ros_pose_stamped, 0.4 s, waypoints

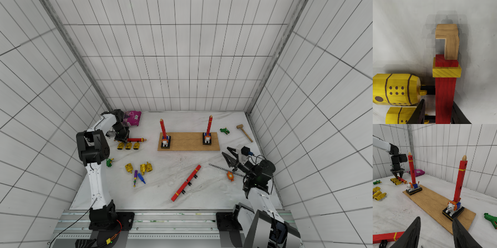R 276 -264 187, 74 67 -3, 67 -74 0, 41. L 456 367 15, -3 0 -100, 100 0 -3, 33. Camera -47 -62 794, 64 1 -77, 0 -100 -1
right_pose: {position: {x: 0.2762, y: -0.2641, z: 0.1868}, orientation: {x: -0.670, y: -0.257, z: -0.649, w: 0.250}}
right_gripper: {position: 0.0413}
left_pose: {position: {x: 0.4562, y: 0.3666, z: 0.0154}, orientation: {x: -0.707, y: -0.707, z: 0.012, w: 0.008}}
left_gripper: {position: 0.0332}

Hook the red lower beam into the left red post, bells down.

right_pose: {position: {x: 0.2766, y: -0.2650, z: 0.1863}, orientation: {x: -0.673, y: -0.258, z: -0.647, w: 0.250}}
right_gripper: {position: 0.0416}
left_pose: {position: {x: 0.4615, y: 0.3657, z: 0.0135}, orientation: {x: -0.709, y: -0.705, z: -0.001, w: -0.004}}
left_gripper: {position: 0.0322}
